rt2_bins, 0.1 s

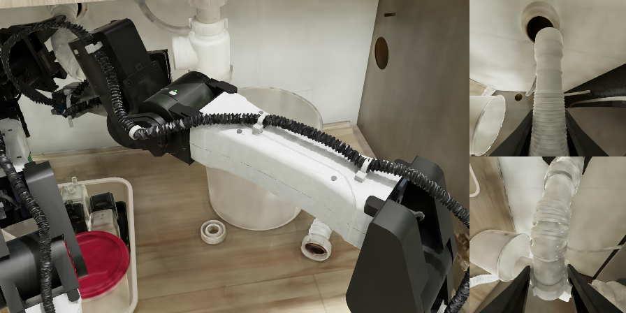R 451 96 393, 94 -11 -31, 32 5 95, 52. L 623 227 388, 76 -64 14, 0 22 98, 41. Camera -162 88 772, 74 -13 -65, -17 -98 0

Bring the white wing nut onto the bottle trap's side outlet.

0 128 128 128 128 128 127 218 128 128 128 128 128 128 255
